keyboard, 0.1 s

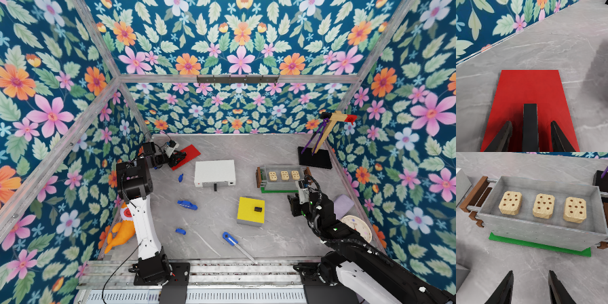R 290 699 317, -17 57 80, 98 0 21, 36. L -275 776 609, 71 41 57, 63 -1 -78, 43. Camera 804, 0 77 63, 100 0 0

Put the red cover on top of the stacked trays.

-
